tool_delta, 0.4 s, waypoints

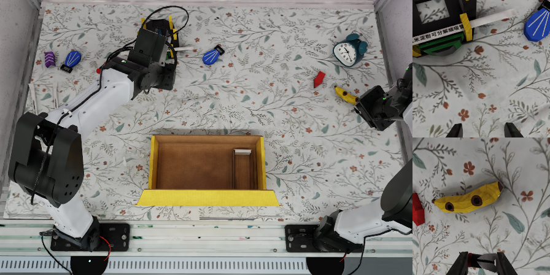R 439 803 351, -8 92 39, 61 35 -71, 29. L -111 777 443, 18 85 50, 97 -7 -24, 36. Camera 867, 1 95 31, 100 -1 0

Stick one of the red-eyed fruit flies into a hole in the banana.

R527482488512528456498 L500500500500500500500
